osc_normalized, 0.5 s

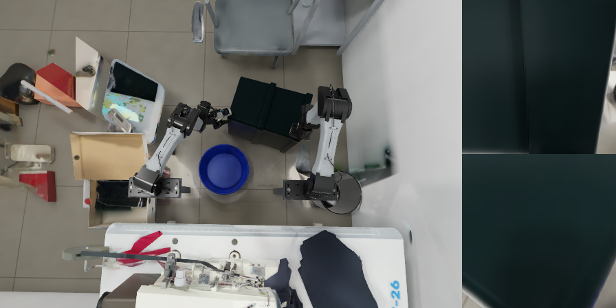R -405 -33 371, -24 80 -55, 96 29 0, 42. L -294 343 435, 1 2 -100, 31 95 2, 0. Camera 18 -6 1705, -16 0 -99, -2 100 0

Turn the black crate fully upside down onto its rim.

[0.011, 0.029, 0.031, 0.024, 0.025, -0.018, 0.12, 0.001, 0.006, 0.001, 0.000, 0.000, 0.000, 1.00]
